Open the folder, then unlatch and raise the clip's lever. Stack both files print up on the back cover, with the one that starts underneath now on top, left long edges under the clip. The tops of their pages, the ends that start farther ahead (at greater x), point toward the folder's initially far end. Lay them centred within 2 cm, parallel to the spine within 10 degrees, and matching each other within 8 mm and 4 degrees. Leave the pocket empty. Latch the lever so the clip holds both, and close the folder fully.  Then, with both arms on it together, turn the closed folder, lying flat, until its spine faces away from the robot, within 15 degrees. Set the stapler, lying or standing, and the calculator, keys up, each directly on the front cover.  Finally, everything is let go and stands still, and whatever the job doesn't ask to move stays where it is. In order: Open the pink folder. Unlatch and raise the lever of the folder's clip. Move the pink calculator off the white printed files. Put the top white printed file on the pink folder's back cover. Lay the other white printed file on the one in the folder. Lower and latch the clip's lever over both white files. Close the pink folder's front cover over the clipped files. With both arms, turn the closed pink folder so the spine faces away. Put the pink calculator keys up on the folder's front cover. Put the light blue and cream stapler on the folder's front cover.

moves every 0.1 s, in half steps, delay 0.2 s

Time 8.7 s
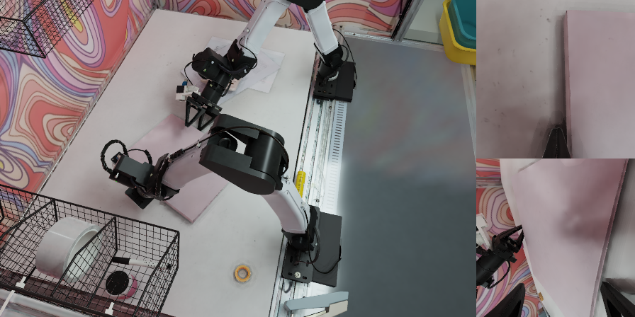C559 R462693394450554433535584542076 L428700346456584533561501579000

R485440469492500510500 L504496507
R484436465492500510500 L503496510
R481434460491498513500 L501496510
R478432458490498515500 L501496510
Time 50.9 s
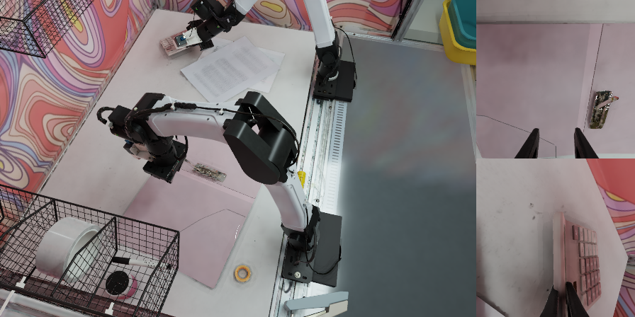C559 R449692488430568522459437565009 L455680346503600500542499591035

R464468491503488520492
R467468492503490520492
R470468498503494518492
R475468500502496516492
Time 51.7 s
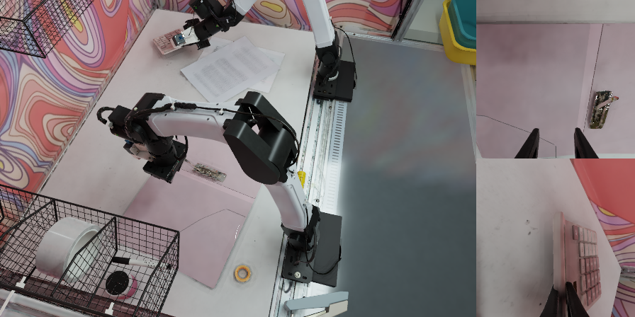C559 R444689486424562517459433562009 L455680346503600500542499591035

hold
hold
hold
hold
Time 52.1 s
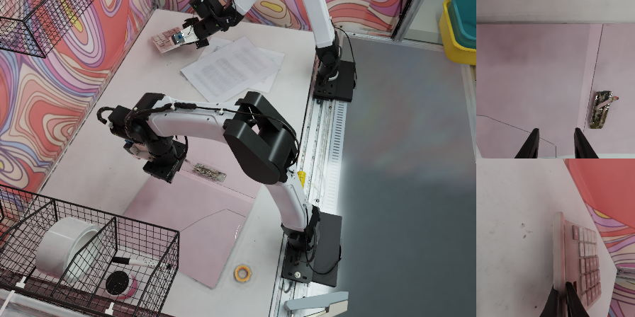C559 R444688487423561517461432562009 L455680346503600500542499591035

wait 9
R502514499
R502524499
R502532499
R502530499
R504528499
R504526499
R506528498
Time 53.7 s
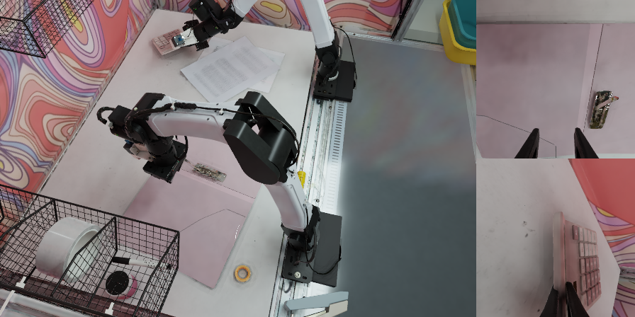C559 R443691487423561518460432562009 L455680346503600500542499591035

R508530498
R510532497
R510532497
R508526498
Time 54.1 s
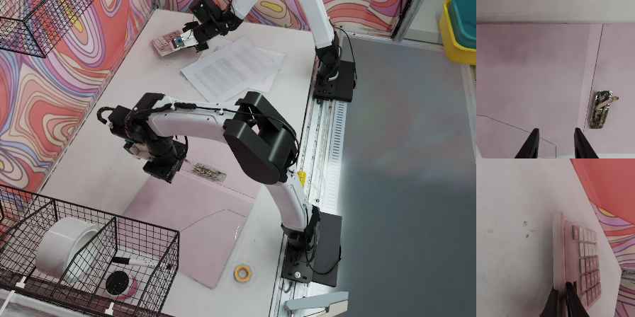C559 R443692487423561518461432562009 L455680346503600500542499591035

R510524497
R510518497
R510518497
R510518497
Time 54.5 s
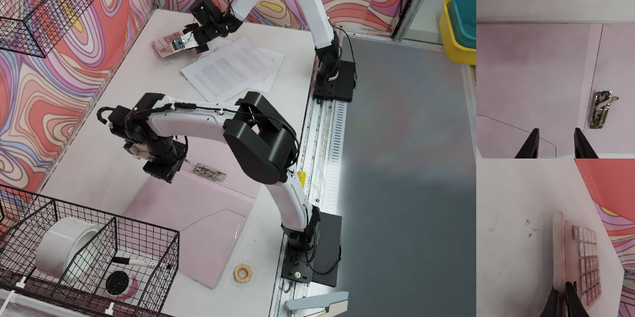C559 R443694487423561518461432562009 L455680346503600500542499591035

R510518497
R508516498
R504510499
R504510499
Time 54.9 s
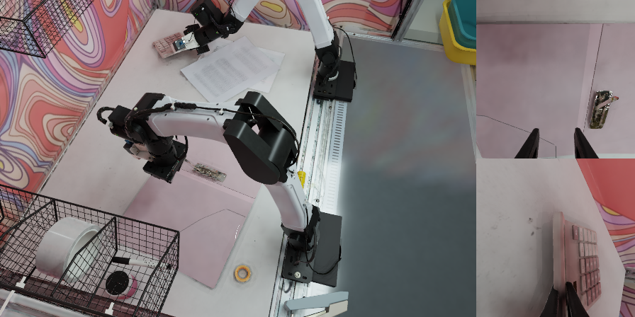C559 R443695487423561518461432562009 L455680346503600500542499591035

R506510498
R506510498
R506510498
R506508498
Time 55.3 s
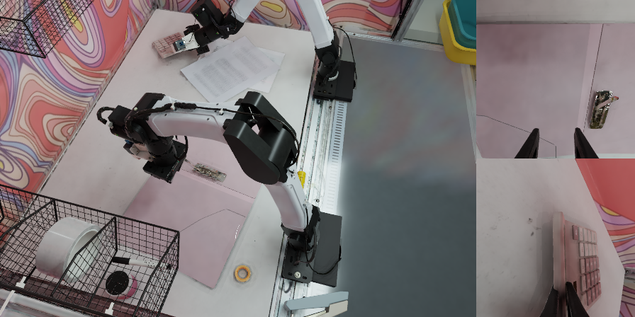C559 R443695487422560518462431562009 L455680346503600500542499591035

R506508498
R504508499
R504508499
R504508499
R504508499
R504508499
R504508499
R504508499
R504508499
R504508499
R504508499
R504508499
R504508499499500496524
R504508499499500496524
R504506499499500498518
R494488502
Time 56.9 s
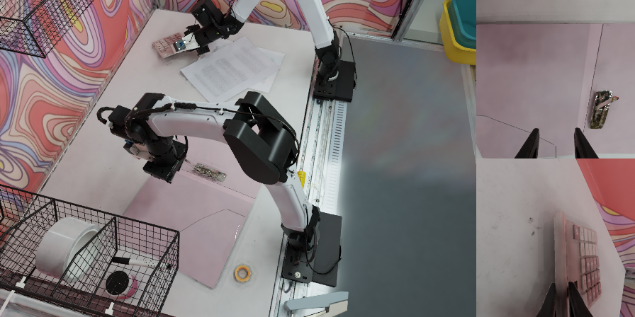C559 R444696487423561518460432562022 L455680346503600500542499591035

R494488502
R494488502
R496486501
R498484501
R510474497
R521464494
R541444489
R553424488
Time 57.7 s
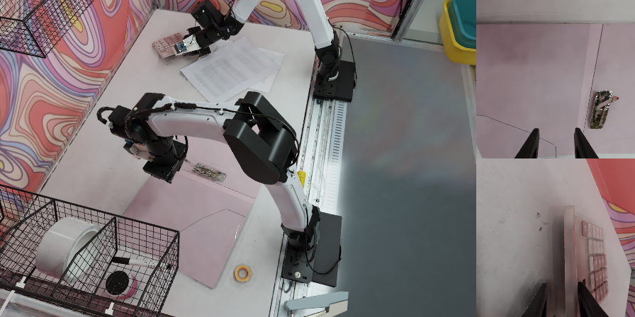C559 R445697487424562518460433562031 L455680346503600500542499591035

R554406485492500494500
R548396485485502483500
R551404480478502471500
R555414473474502464500
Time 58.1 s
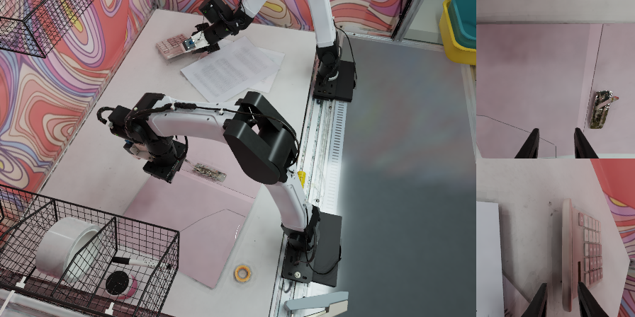C559 R454691485427567517456436564031 L455680346503600500542499591035

R569430463470502458500
R583444455467502453500
R590452451466502451500
R594450448467502453500
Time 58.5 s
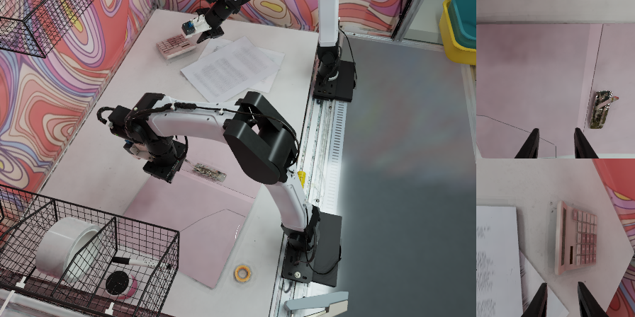C559 R461680482440579510448451570031 L455680346503600500542499591035

R591452446468502457500
R584454449471500462500
R572456454475500467500
R552460463482500480500
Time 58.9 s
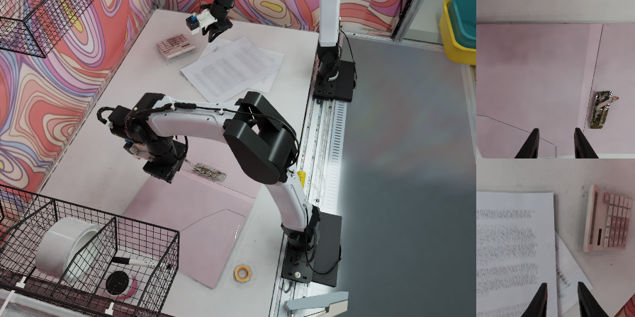C559 R472676477460592499441475576031 L455680346503600500542499591035

R543466468483500484500
R538468471486500485500
R530464473487500489500
R524466475487500491500
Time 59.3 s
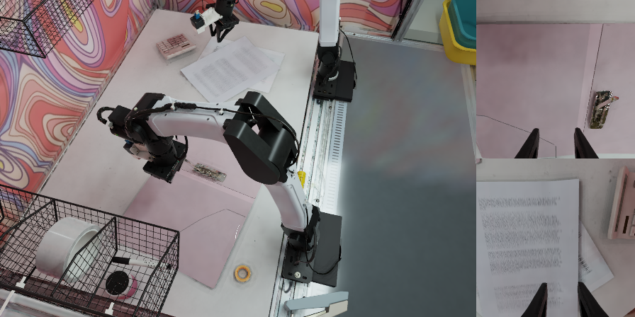C559 R479674473473596492439489579031 L455680346503600500542499591035

R524472475487500491500
R524476475489500490500
R522476475490500492500
R519478478490500492500
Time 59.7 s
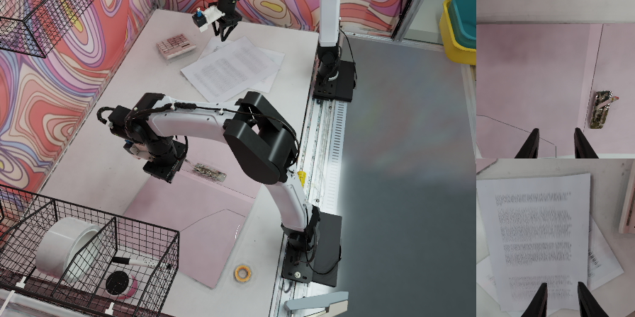C559 R482671471478597488439496579031 L455680346503600500542499591035

R513478480491498496500
R507478481491498498500
R506482484494498500500
R504482484494498500500
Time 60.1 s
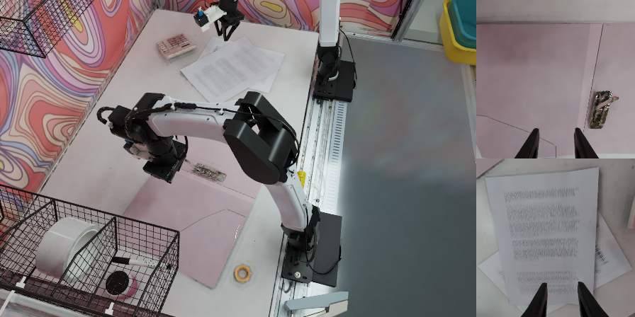C559 R485670470482597486440500580031 L455680346503600500542499591035

R503482487
R501482487
R501486489
R502492491
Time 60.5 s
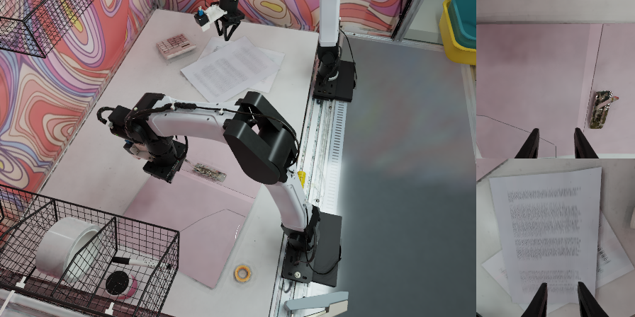C559 R485670470483597485440501580031 L455680346503600500542499591035

R502496493
R501496496
R499496498
R498496501
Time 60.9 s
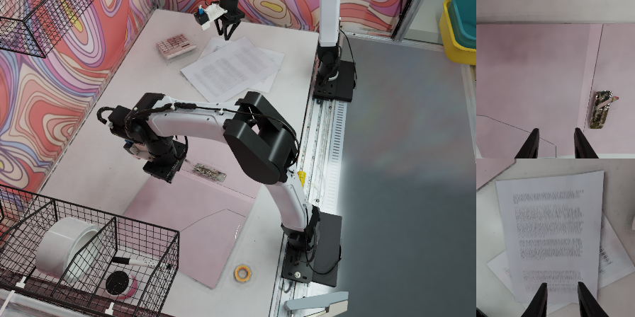C559 R485669469483597483439503580031 L455680346503600500542499591035

R498496501
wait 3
R500528506509500494523 L500500500500500500465
R503558510515498486523 L500500500500500500465
R504584515519498478512 L500500500500500500485
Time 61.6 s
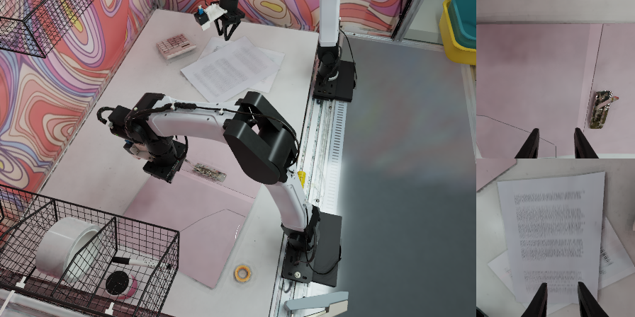C559 R485669468483597483439503579036 L455680346503600500542499591025

R508612521523500471500
R513624525526502466500
R513616525527500468500
R512584522521500478500
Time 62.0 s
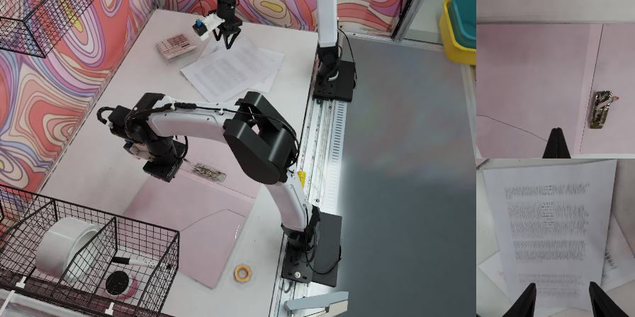C559 R485677468491599489438503578054 L455680346503600500542499591000

R512572520517502485500
R513566517512502491500
R514568515508502492500
R514566513508500490500
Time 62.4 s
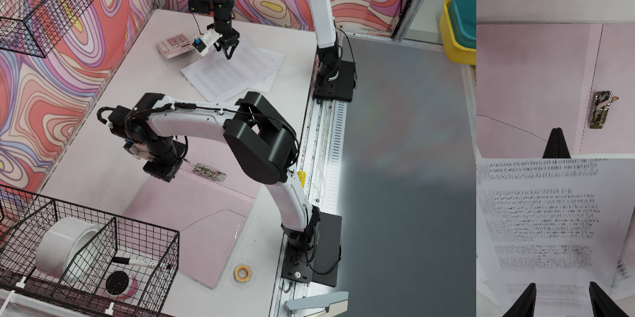C559 R485687469499600495438503578054 L455680346503600500542499591000

R513558511506500490500
R511552511506500492500
R515550510506500490500
R517548510506500490500
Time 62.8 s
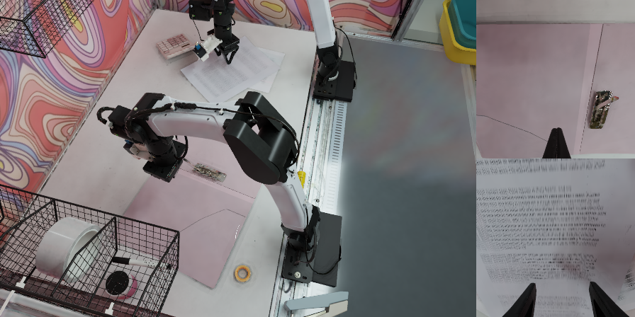C559 R485693470499600497438502578054 L455680346503600500542499591000

R521548509505500488500
R527546507505500486500
R529546507504500484500
R527542507505500486500
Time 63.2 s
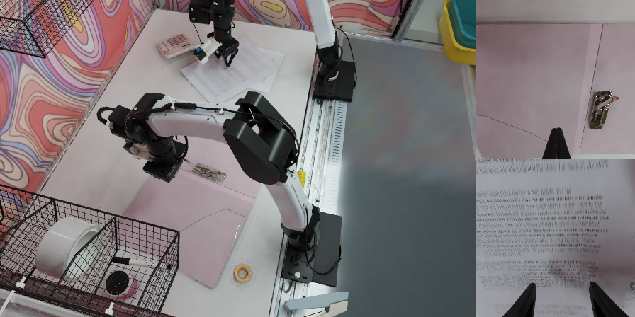C559 R484696470498600497438501578054 L455680346503600500542499591000

R525538508505500486500
R525534508505500488500
R523532508505500488500
R523530508505500488500
